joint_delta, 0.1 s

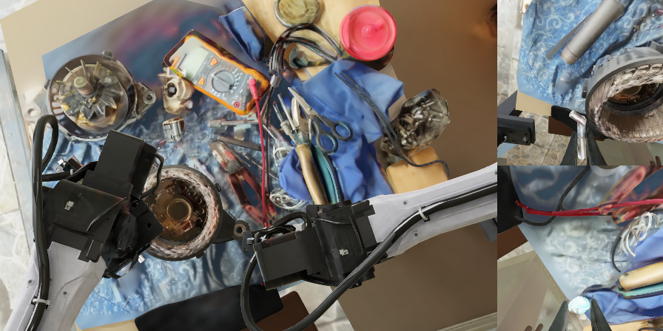R joints 79 112 85 -64 3 18, 77 -48 69, 4 -2 -100, 87 -48 4, 19. L joints -47 97 83 -79 1 -56, 202 188 144, -3 3 -100, 17 -98 -3, 7. Camera 85 69 1036, 15 -8 -99, -47 -88 0

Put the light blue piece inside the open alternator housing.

R492462506488494570486 L475542616455497539496
